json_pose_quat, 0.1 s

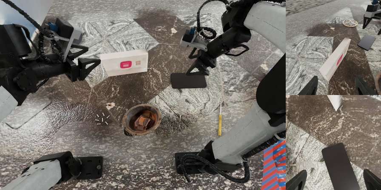R 355 -212 115, 2 51 -86, 93 -33 -18, 93. L 330 142 212, 59 -69 -42, -76 -65 0, 62. Camera 49 -3 564, 38 -3 -93, -4 -100 2
{"right": {"position": [0.355, -0.212, 0.115], "rotation": [0.213, -0.802, -0.536, -0.154], "gripper": 0.093}, "left": {"position": [0.330, 0.142, 0.212], "rotation": [0.226, 0.765, -0.350, 0.491], "gripper": 0.062}}

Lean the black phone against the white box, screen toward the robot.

{"right": {"position": [0.341, -0.242, 0.076], "rotation": [0.134, -0.751, -0.637, -0.113], "gripper": 0.094}, "left": {"position": [0.333, 0.140, 0.226], "rotation": [0.141, 0.701, -0.429, 0.552], "gripper": 0.061}}
